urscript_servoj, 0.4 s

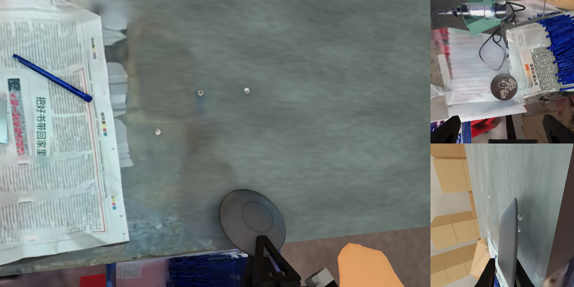R joints -59 110 48 15 -57 49, 325 -507 59, 91 12 -39, -39 -1 -92, 21. L joints 13 77 99 -85 6 11, 276 295 309, 45 0 -90, 0 -100 0, 92. Camera 333 -144 715, 19 -38 -91, 10 -91 40
servoj([-1.0351, 1.9278, 0.8318, 0.2676, -0.9986, 0.8470]) # right
rq_move(198) # right
servoj([0.2182, 1.3481, 1.7214, -1.4763, 0.1089, 0.1907]) # left
rq_move(0) # left

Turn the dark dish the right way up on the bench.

servoj([-0.9643, 1.8721, 0.9145, 0.2347, -0.9455, 0.9453]) # right
rq_move(255) # right
